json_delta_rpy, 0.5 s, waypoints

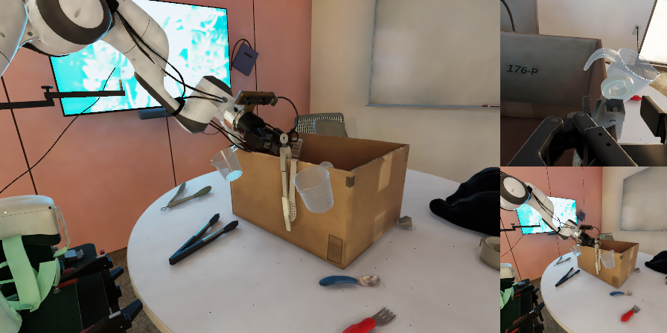R 689 2 292, 15 -92 -36, -98 -18 7, 54. Camera 233 -560 460, 50 81 -29, 84 -54 -5

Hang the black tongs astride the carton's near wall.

{"arm": {"position": {"x": -8.8, "y": 22.6, "z": 43.0}, "rotation": {"roll": 3.8, "pitch": -0.1, "yaw": -2.3}}}
